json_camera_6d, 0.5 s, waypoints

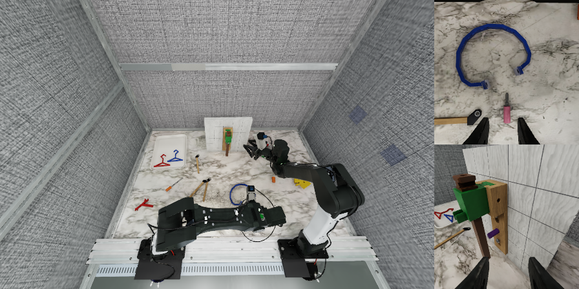R 170 -3 812, -71 -43 56, 69 -56 46, 45. L 148 301 679, 9 18 98, 100 1 -9, 33. Camera 796, 0 -64 -77
{"right": {"position": [0.170, -0.003, 0.812], "rotation": [-0.112, -0.714, -0.691, 0.691, -0.556, 0.463], "gripper": 0.045}, "left": {"position": [0.148, 0.301, 0.679], "rotation": [0.023, -0.983, 0.183, 0.996, 0.006, -0.094], "gripper": 0.033}}

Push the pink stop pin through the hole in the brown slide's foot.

{"right": {"position": [0.170, -0.003, 0.812], "rotation": [-0.112, -0.714, -0.691, 0.690, -0.556, 0.463], "gripper": 0.045}, "left": {"position": [0.151, 0.343, 0.670], "rotation": [0.047, -0.953, 0.299, 0.997, 0.026, -0.075], "gripper": 0.034}}
